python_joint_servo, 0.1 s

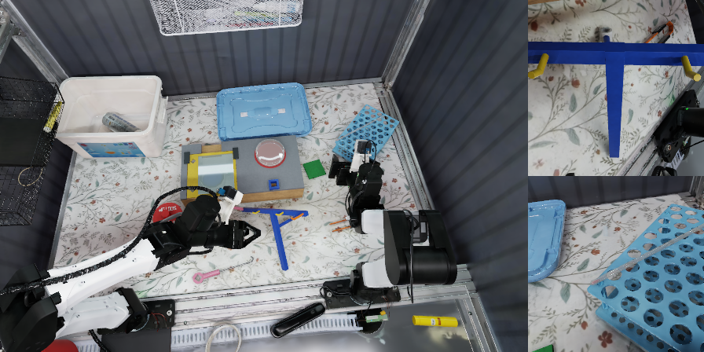R joints -5 84 17 46 0 4, 371 -339 95, 93 -9 -36, -13 -99 -8, 93. L joints -55 74 40 -7 19 -46, 161 -21 131, 14 -77 -62, -36 -62 70, 45. Camera -91 -49 923, 46 -3 -89, -10 -99 -2
right.servo_j([-0.089, 1.459, 0.295, 0.811, 0.002, 0.077])
right.gripper.move(0.093)
left.servo_j([-0.955, 1.296, 0.690, -0.114, 0.340, -0.799])
left.gripper.move(0.045)

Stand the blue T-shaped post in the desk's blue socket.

left.servo_j([-0.965, 1.310, 0.695, -0.119, 0.353, -0.795])
